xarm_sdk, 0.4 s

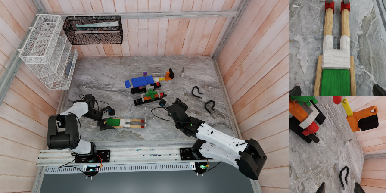R 267 -187 156, 90 -4 -43, 36 -49 79, 37. L 199 191 52, -6 -73 -69, -100 4 4, 91. Camera -148 -5 966, 49 0 -87, -2 -100 -1
right.set_servo_cartesian([266.9, -187.4, 155.6, 118.8, -25.4, 74.4])
right.set_gripper_position(345)
left.set_servo_cartesian([199.1, 190.6, 51.6, 176.4, -46.6, -89.5])
left.set_gripper_position(847)

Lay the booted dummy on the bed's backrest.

right.set_servo_cartesian([313.9, -275.8, 159.1, 126.8, -37.9, 51.7])
right.set_gripper_position(352)
left.set_servo_cartesian([200.2, 187.7, 55.0, 180.6, -48.3, -93.8])
left.set_gripper_position(850)
